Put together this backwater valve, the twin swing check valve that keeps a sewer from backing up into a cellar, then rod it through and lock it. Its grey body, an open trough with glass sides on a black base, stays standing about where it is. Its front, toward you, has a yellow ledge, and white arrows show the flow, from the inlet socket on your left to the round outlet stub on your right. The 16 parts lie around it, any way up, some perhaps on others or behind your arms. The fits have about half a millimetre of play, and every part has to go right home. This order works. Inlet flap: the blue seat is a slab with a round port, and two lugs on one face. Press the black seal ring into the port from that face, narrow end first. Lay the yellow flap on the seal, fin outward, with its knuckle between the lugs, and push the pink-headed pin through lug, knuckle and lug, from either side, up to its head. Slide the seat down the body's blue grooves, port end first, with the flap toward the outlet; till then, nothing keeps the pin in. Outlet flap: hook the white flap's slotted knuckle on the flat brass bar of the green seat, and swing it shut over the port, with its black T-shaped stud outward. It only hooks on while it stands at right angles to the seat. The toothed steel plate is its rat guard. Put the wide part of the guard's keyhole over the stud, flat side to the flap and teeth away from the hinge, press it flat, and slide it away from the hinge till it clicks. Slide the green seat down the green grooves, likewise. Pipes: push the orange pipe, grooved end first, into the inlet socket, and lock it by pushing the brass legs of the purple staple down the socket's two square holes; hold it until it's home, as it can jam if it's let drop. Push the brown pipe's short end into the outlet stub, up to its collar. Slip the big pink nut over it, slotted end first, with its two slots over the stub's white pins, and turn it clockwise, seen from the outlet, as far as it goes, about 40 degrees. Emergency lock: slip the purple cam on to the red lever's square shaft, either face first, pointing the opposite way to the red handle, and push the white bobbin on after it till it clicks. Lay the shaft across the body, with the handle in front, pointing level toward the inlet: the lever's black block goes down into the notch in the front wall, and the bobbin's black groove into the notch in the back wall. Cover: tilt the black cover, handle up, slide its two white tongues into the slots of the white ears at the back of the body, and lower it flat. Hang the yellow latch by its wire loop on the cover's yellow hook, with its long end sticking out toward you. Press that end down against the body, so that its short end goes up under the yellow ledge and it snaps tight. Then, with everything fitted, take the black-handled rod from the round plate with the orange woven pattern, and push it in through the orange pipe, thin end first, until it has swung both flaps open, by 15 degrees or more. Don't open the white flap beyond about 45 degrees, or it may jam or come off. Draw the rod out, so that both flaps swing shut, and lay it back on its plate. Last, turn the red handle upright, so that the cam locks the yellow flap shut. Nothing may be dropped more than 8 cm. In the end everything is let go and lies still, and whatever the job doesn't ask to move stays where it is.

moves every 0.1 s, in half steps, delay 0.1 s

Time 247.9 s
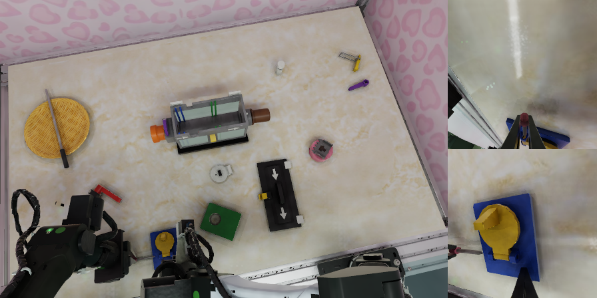C574 R473691233465591521593535505000 L447690235528594479486525596008

R520518502499500492500
R520518502499500492500
R520518500499500492500
R520518502499500492500
R520518502499500492500
R520518502499500492500 L504500501
R520518502499500492500 L510500502
R520518502499500492500 L514500503
R520518502499500492500 L516500503500496500493
R520518502499500492500 L511500504500494500493
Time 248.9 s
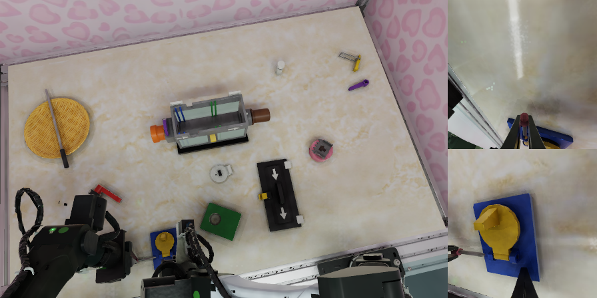C574 R473691233465591521593535505000 L448690235527594478488526596008

R520518502499500492500 L507500505500494500493
R520518502499500492500 L505500507502494500493
R520518502499500492500 L505500507
R520518502499500492500 L505500507
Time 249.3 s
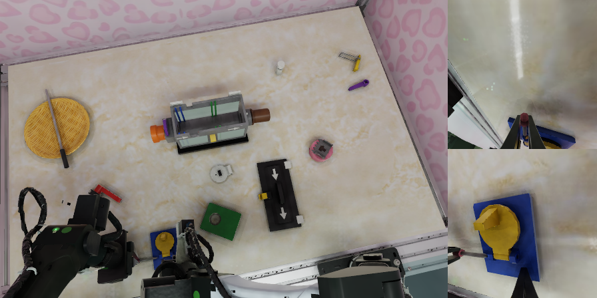C574 R473691233465591520593535505000 L448690234527594478487526596008

R520518502499500492500 L504500509
R520518502499500492500 L502500509
R520518502499500492500 L503500507
R520518502499500492500 L501500504
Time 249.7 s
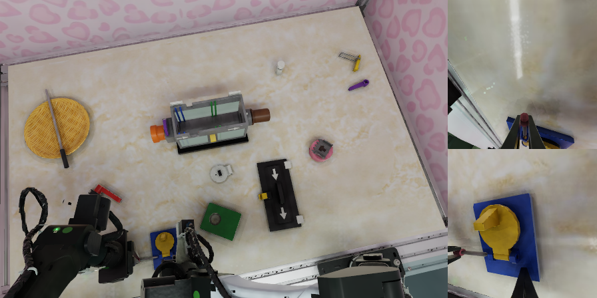C574 R473691233465591520593535505000 L449690235527594478485526595008

R520518502499500492500
R520518502499500492500
R520518502499500492500
R520518502499500492500
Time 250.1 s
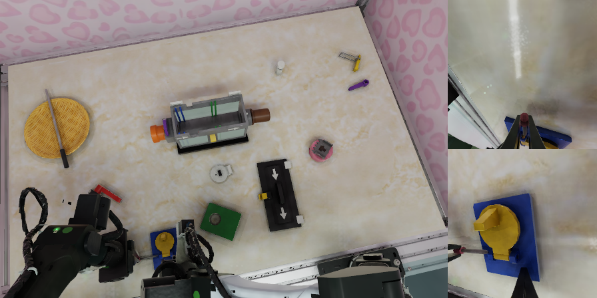C574 R473691233465591520593535505000 L449691235527594479485526595008

R520518502499500492500 L502498500
R520518502499500492500
R520518502499500492500
R520518502499500492500
R520518502499500492500
R520518502499500492500
R520518502499500492500
R520518502499500492500
R520518502499500492500
R520518502499500492500
R520518502499500492500
R520518502499500492500
R520518502499500492500
R520518502499500492500
R520518502499500492500
R520518502499500492500 L501500496
R520518502499500492500 L501500494
R520518502499500492500 L501500494
R520518502499500492500 L501502494
R520518502499500492500 L501502492
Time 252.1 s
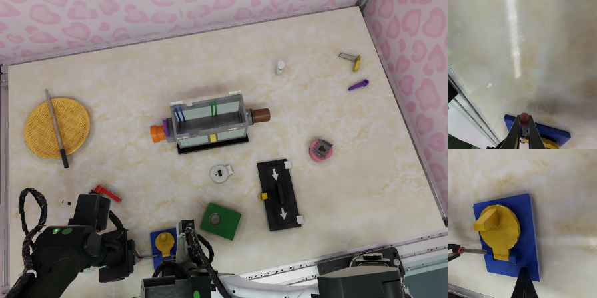C574 R473691233464591520593535505000 L449690236527594480485524596008

R520518502499500492500 L499502492
R520518502499500492500 L499502494
R520518502499500492500 L499502494
R520518502499500492500
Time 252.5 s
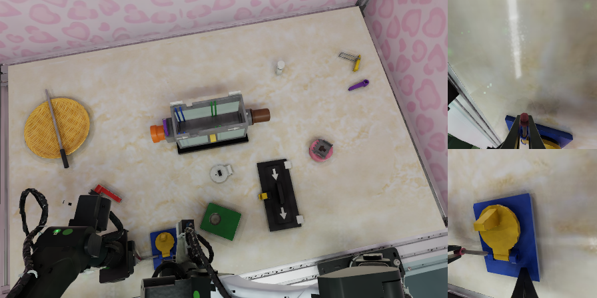C574 R473691233464591520593535505000 L449690235527594480485525596008

R520518502499500492500
R520518502499500492500
R520518502499500492500
R520518502499500492500
R520518502499500492500
R520518502499500492500
R520518502499500492500 L504500501500498498493
R520518502499500492500 L510500500500494498493
R520518502499500492500 L512500502500498500493
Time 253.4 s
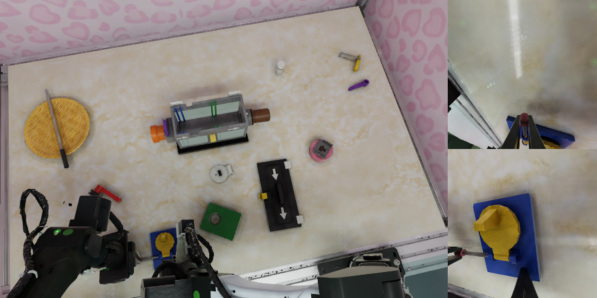C574 R473691233464591520593535505000 L449690234528594479485526595008

R520518502499500492500 L513500506
R520518502499500492500 L512500510502504500493
R520518502499500492500 L514500511502508498493
R520518502499500492500 L516498511501510496493
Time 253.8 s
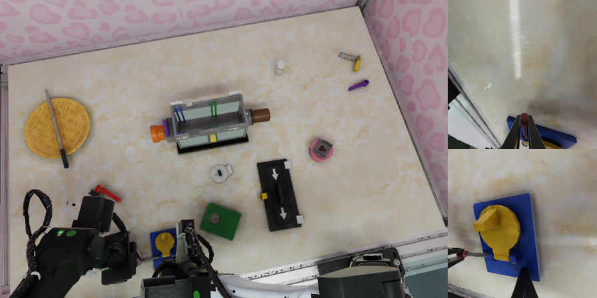C574 R473691233464591520593535505000 L450691234526594479484526595008

R520518502499500492500 L520498512501510496493
R520518502499500492500 L520500512499508494493
R520518502499500492500 L521500510501506492493
R520518502499500492500 L521500510502504490493
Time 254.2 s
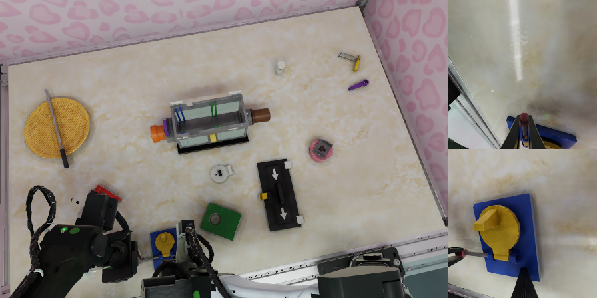C574 R473691233464591520593535505000 L450690235523595478486526596008

R520518502499500492500 L521500510502504490493
R520518502499500492500 L521500510502504490493
R520518502499500492500 L521500510502504490493
R520518502499500492500 L521500510502504490493
R520518502499500492500 L521500510502504490493
R520518502499500492500 L519500510502502490493
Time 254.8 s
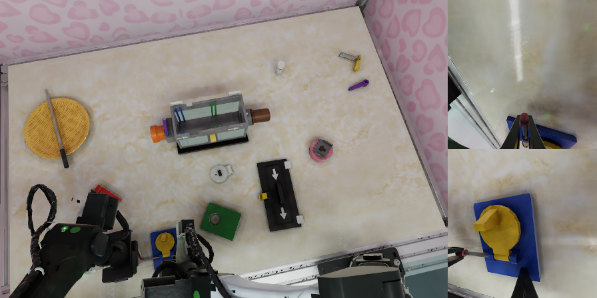C574 R473691233464591520593535505000 L450690235523595477486526595008

R520518502499500492500 L519500510504502491493
R520518502499500492500 L519500508504502491493
R520518502499500492500 L519500508502502490493
R520518502499500492500 L517500507502502490493
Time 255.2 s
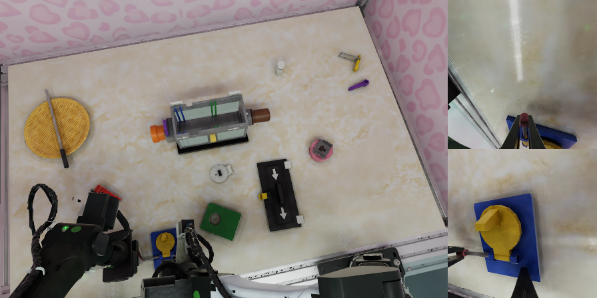C574 R473691233465591520593535505000 L451690235525594478487526596008

R520518502499500492500
R520518502499500492500 L494498501
R520518502499500492500 L492498501
R518518501499500492500 L492498499
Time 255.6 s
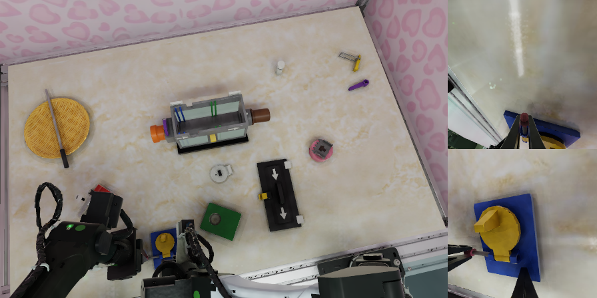C574 R473691233464591520593535505000 L454691236528593478489526596008

R518518501499500492500 L494498499
R518518501499500492500 L494498499
R518516501499500492500 L494498499
R518518501499502492500 L494498499
R518518501499502492500 L494498499
R518518501499502492500 L494498499
R520518502499502492500 L494498499
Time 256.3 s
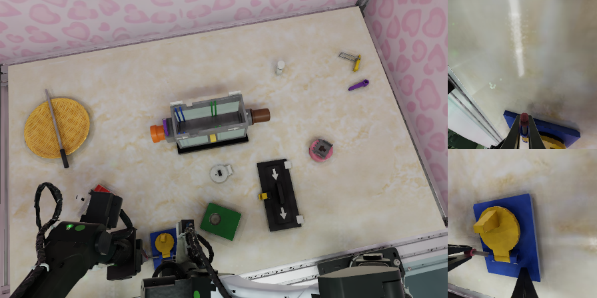C574 R473691232464591520593535505000 L454691236528593478489526596008

R520518502499502492500 L496498501
R520518502499502492500
R520518502499502492500
R520518502499502492500
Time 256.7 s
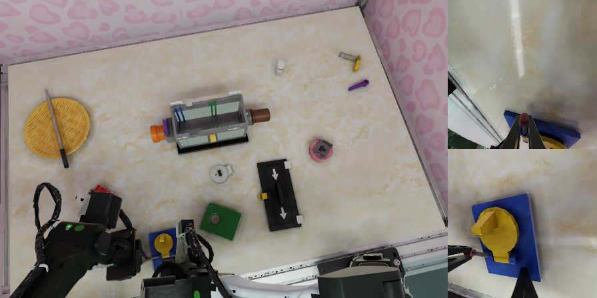C574 R473691232464591520593536505000 L453690236528593477489527596008

R522518502499502492500
R522518502500502490500
R522518502500502490500
R522518502500502490500
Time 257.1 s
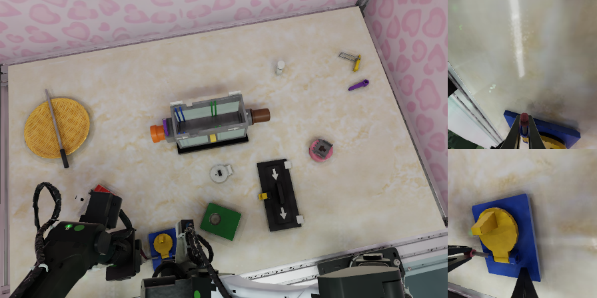C574 R473691232463591520593537505000 L453690235527593477489527596008

R522516502500502490500 L506500501503498496493
R522516502500502490500 L510502502503494493493
R522516502500502490500 L512500502503496494493
R522518502500502490500 L516502503503498496493
R522518500500500490500 L518500501502494500493
R522518500500500490500 L520500502502492502493
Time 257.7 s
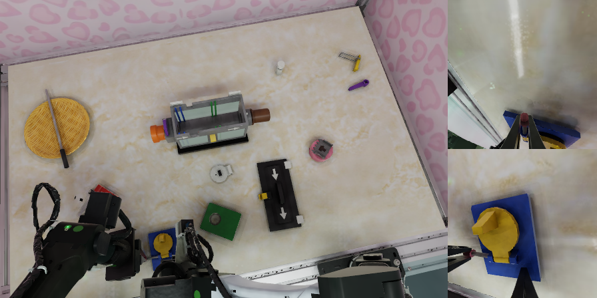C574 R472691233463591520593537505000 L453690236527594478489526596008

R522518500500500490500 L522500502504488501493
R522518500500500490500 L522502500503484496493
R522518500500500490500 L520504500503484493493
R522518500500500490500 L518506499502488490493
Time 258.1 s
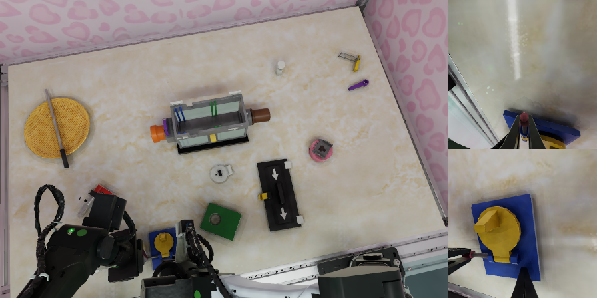C574 R472691233463591521593537505000 L454689236524595480484524596008

R522520500500500490500 L518508501502492490493
R524520500500500490500 L518508501502494490493
R524520500500500490500 L520508502502496490493
R524520500500500490500 L520506502502496490493
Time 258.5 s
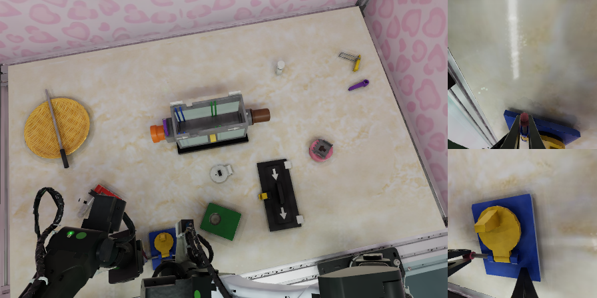C574 R472691233463591521593537505000 L454689235524595481481524595008

R522518500500500490500 L518504501502498490493
R522518500500500490500 L516502503501498492493
R522518500500500490500 L510500502501500494493
R522518500500500490500 L506500501
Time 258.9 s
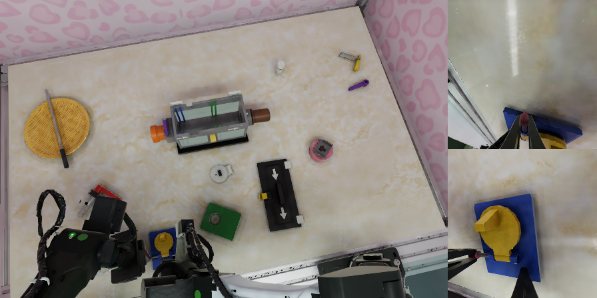C574 R472691233463590521593537505000 L455690236527595482480524595008

R522518500500500488500
R522518500500500488500
R522518500500500490500
R522516500500500490500
R522516500500500490500
R522518500500500490500
R522516500500500490500 L502500498500500500515
R522516500500500490500 L502500498500500500515
R523516498500500490500 L500500498500500500512
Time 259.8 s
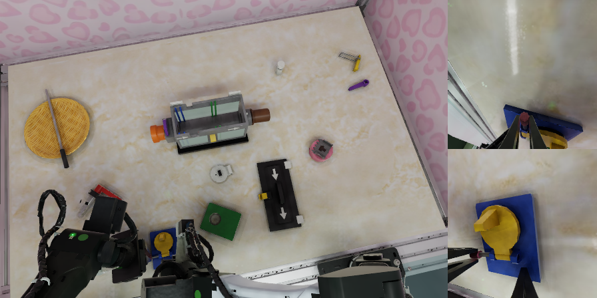C574 R472691233463590521593537505000 L456690236529594483481523595010

R520516500500500490500 L490502500501500506500
R522516500500500490500 L486504499500500510500
R520516500500500490500 L486504499500500510500
R520516500500500490500 L484500501500500510500
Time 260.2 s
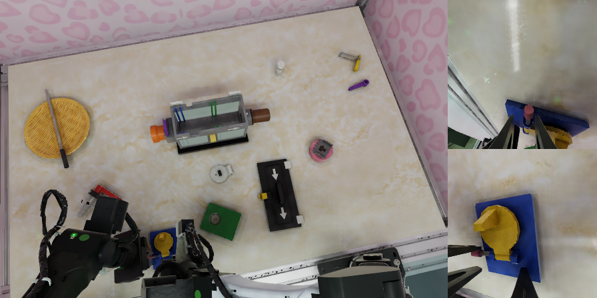C574 R472691233463590521593537505000 L458689236532593482482524595022

R520516500500500490500 L483492503501500508500
R520516500500500490500 L485482503
R520516500500500490500 L485470505
R520516500500500490500 L479448512
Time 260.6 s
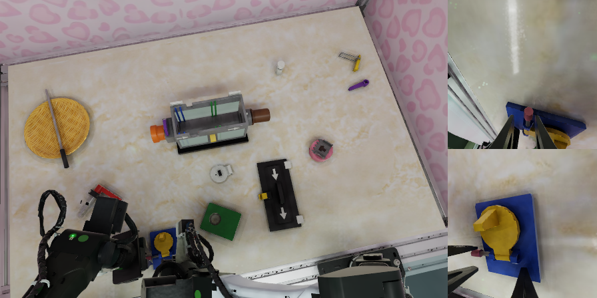C574 R472691233463590521593537505000 L456689236529594482481524595022

R520516500500500490500 L475430516
R520516500500500490500 L478444508
R520516500500500490500 L485468495496504501500
R520516500500500490500 L491490484491504502500
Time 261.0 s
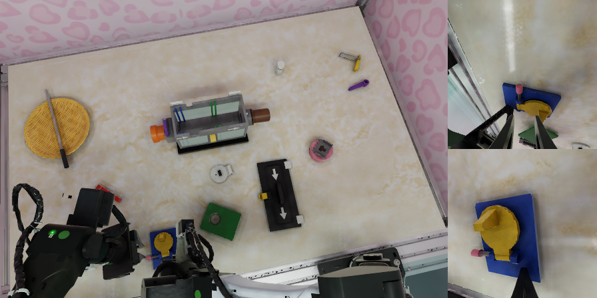C574 R472691233463590521593537505000 L454680240530594486479521596022

R520516500500500490500 L492496488493504503500
R520516500500500490500 L495496493
R520516500500500490500 L494496497
R520516500500500490500 L496496499
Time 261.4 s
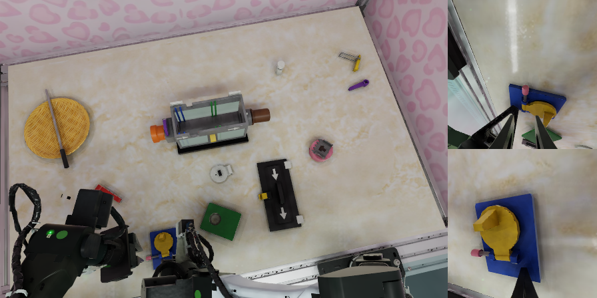C574 R472691233463590521593537505000 L454680238529594483480523595022

R520516500500500490500 L497496504
R520516500500500490500 L497498504
R520516500500500490500
R520516500500500490500
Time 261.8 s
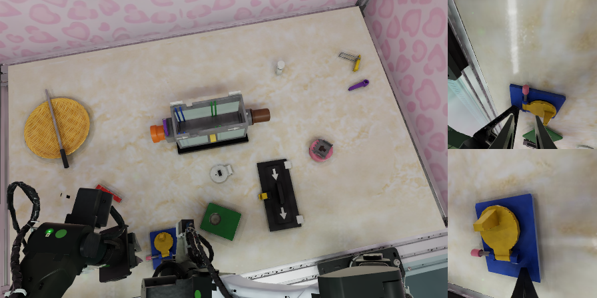C574 R472691233463591521593537505000 L453679238528594482481524595022

R520516500500500490500
R520516500500500490500
R514510501499500494500
R508506499501500496500
R506502501500500498500
R502498500500500500500
R502494500
R502488500
R504480499
R507472495
R516442489
R527414485
R528386483
R515362476499500514500
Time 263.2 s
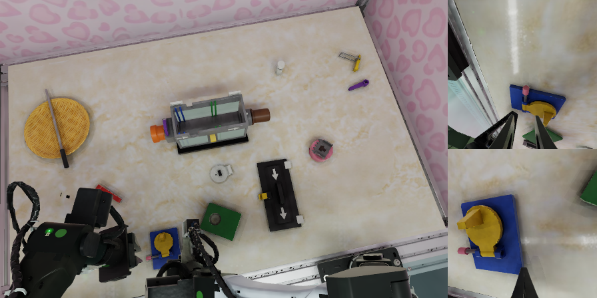C574 R479689233470593521595529505000 L453679238528594482481524595022

R494382479499500518500
R480410486500502520500
R469434492500502520500
R465442493500502520500
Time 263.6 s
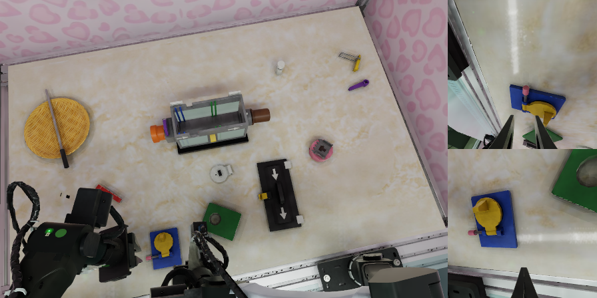C574 R484680231472594520596527506000 L453679238528594482481524595022

R461440493500502522500
R459440492500502524500
R463444493500502522500
R472456497501502518500
